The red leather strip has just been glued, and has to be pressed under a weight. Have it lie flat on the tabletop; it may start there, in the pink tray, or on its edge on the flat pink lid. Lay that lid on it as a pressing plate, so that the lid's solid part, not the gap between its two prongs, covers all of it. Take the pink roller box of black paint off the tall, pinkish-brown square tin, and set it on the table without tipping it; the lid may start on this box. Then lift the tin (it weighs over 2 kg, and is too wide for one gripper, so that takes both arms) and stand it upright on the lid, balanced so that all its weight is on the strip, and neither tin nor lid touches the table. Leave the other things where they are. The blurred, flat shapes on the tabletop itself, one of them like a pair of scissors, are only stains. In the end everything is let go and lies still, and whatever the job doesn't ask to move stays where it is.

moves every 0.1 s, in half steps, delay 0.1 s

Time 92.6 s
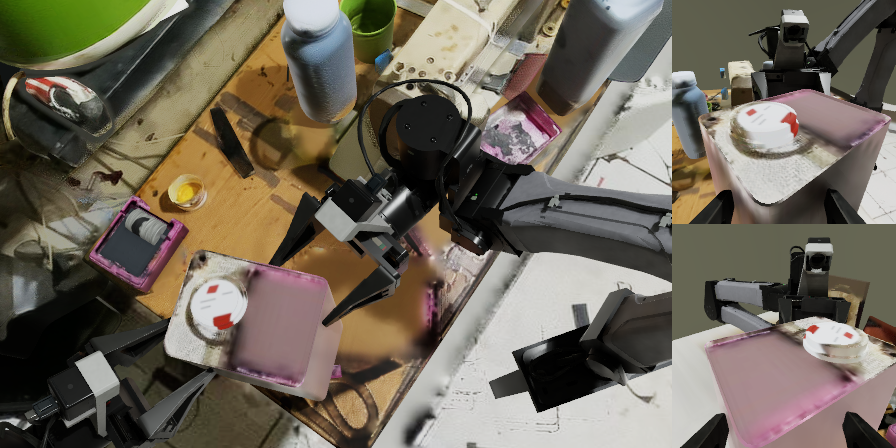C572 R480655279428500431431500572078 L457655266580503559559498420061

R510498499500496500511 L494502497506500501516
R510498503 L493506495504500501507
R517498510500498500505 L493504491502502502511
R522496511 L494502487500504502506
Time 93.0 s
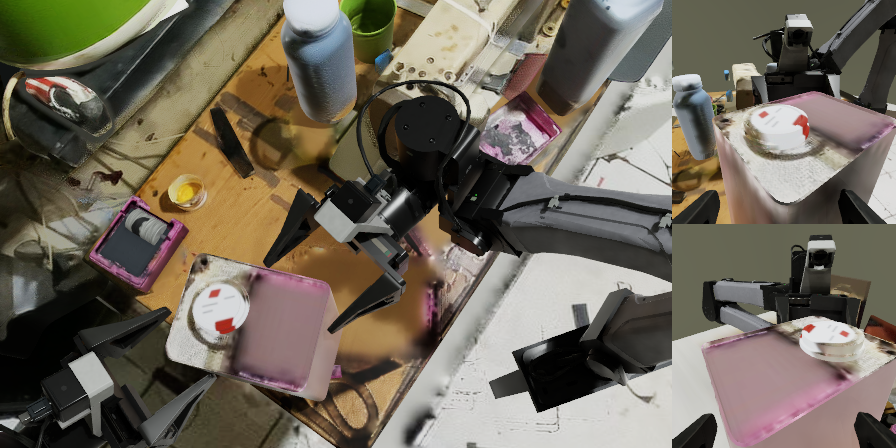C572 R480655279428500431431502572090 L455655267579502561561499421080

R531492520500502502500 L492494483499504506500
R538486525502504504500 L493486477495506509500
R546470528502508504500 L493472475492506513500
R550460530500510502500 L493470475488508514500
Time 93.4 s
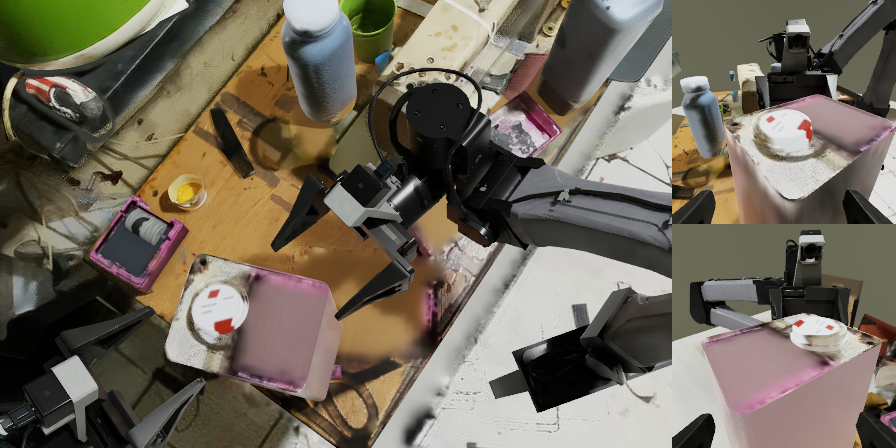C572 R483654283425500434434501575091 L453651266578504563563501422083

R543464519500508500500 L497476474485510512500
R534474510 L503488473485510508500
R523484503498500498500 L510498470487510506500
R517484504 L514500468490510503500
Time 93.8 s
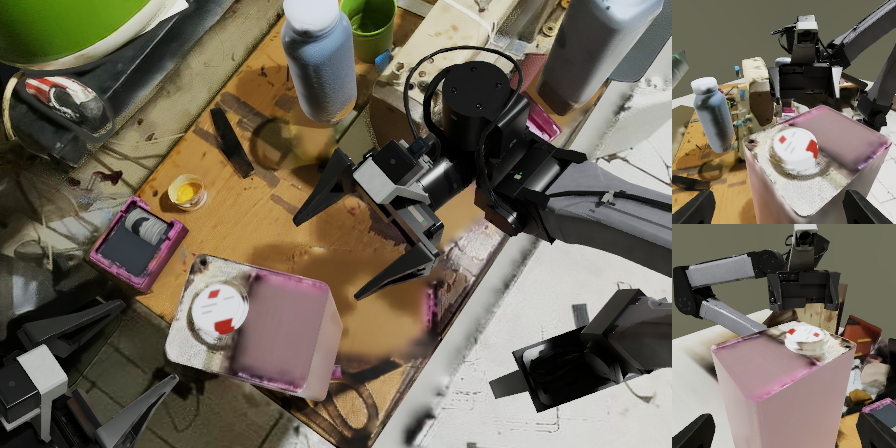C572 R488649287421500438438501579091 L449643266577513563563502422083

R515480504500500502500 L512498470492508503500
R514480502 L513500474494508501500
R514480500 L513498474496508499500
R512484500 L513494474496508499500
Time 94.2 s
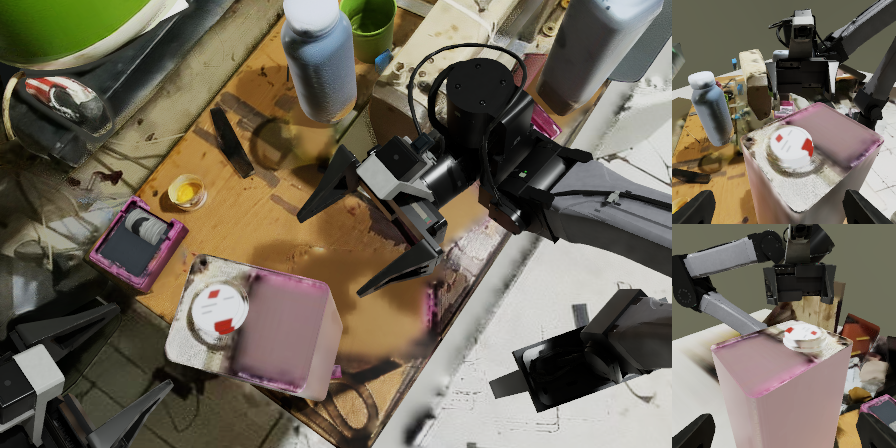C572 R488649288421500439439501579091 L449642265577518562562502422083

R512484500 L511488476496506499500
R512484500 L511488478496508497500
R512484498 L513494478498508496500
R512484498 L515498478497506494500
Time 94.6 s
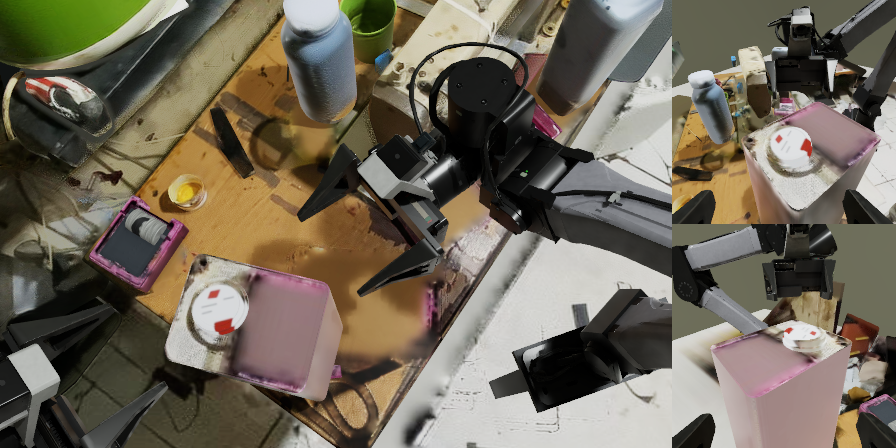C572 R488649288420500439439501580091 L448640264577521561562503421083

R512484498 L517500478499506494500
R512484498 L516498480499504494500
R512484498 L516498480501504494500
R512484498 L516498480501504494500
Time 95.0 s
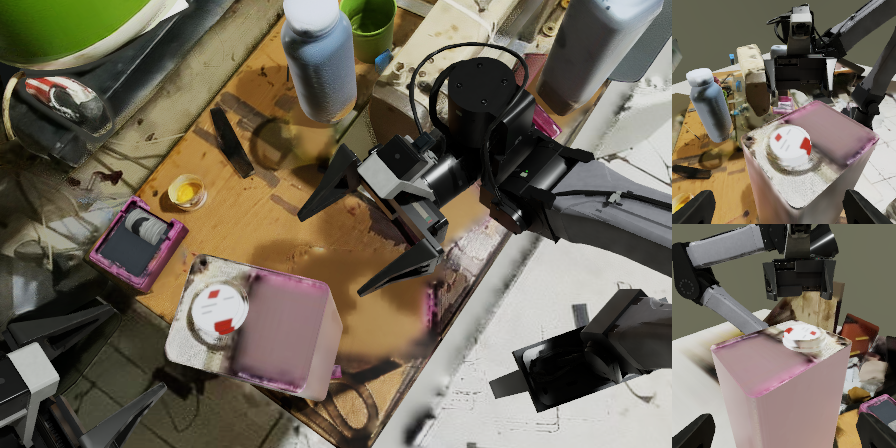C572 R489649288420500439439501580091 L448640264577521560561502421083

R510486499 L516498480501504494500
R504490499 L516498480499504494500
R502494500 L516498482499504494500
L516498482499504494500
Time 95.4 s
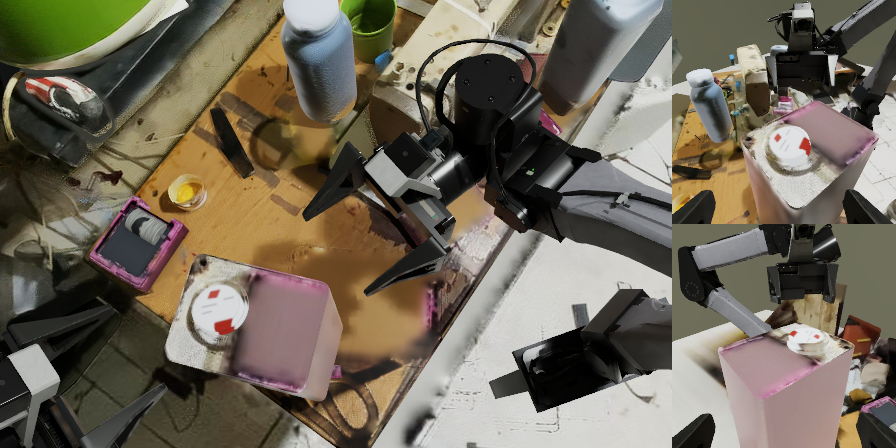C572 R490647288421499438438501579091 L448640264577521560561502421083

L514498482499504494500
L514500482499504494500
L514500482499506494500
L514500484501506494500
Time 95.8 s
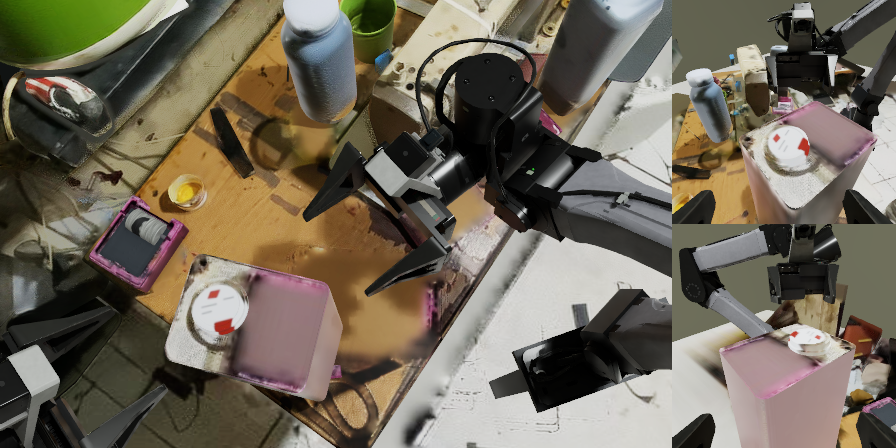C572 R490647288421499438438501579091 L449640264577521561562502421083

L514498484501506494500
L512498484499504494500
L512498484499504494500
L512498484499504494500
L512498484499504494500
L512498484499504494500
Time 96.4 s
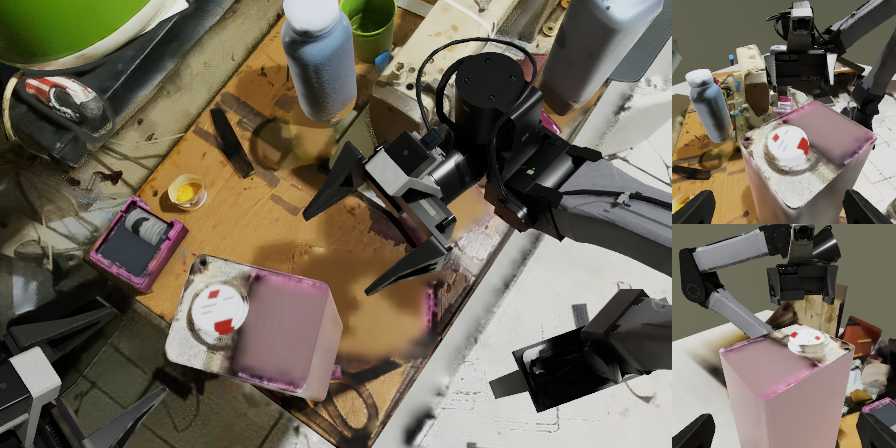C572 R490647288421499438438501579091 L449640263577521560561502421083

L512498486499504494500
L511496489501504494500
L507498491
L507498493
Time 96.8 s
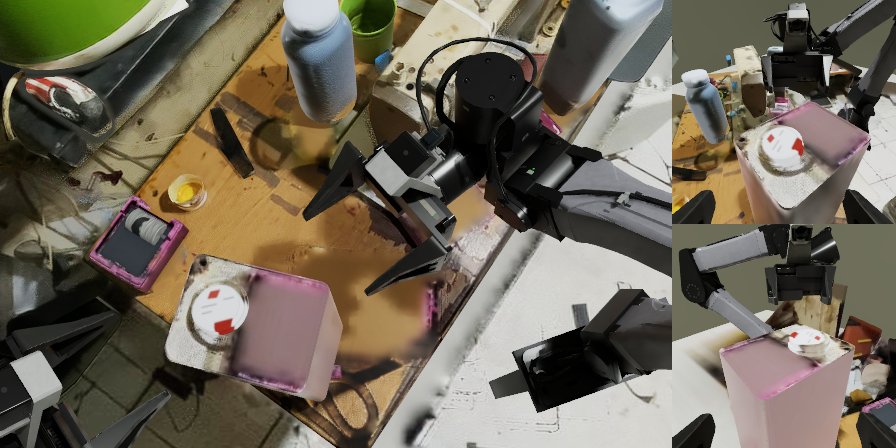C572 R490647288421499438438501579091 L449640262578520560561501420083

L505500493
L503500496
L503500496
L504500498
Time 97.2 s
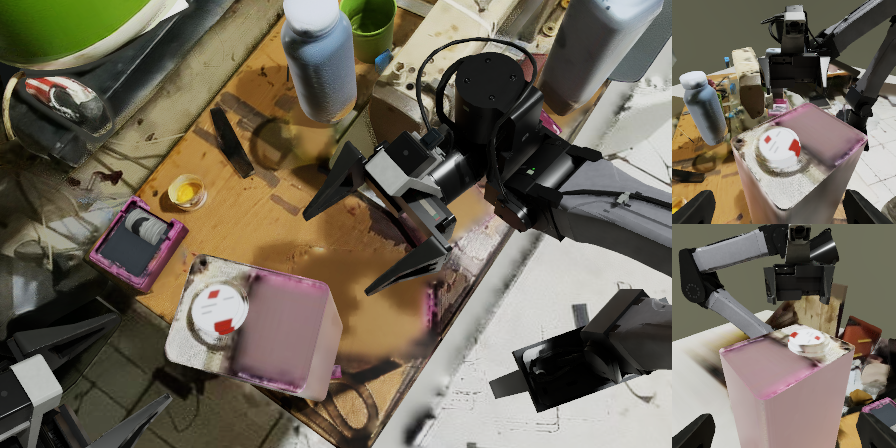C572 R490647288421499438438501579091 L450640262578520559560501420083

L504500498
hold
hold
hold
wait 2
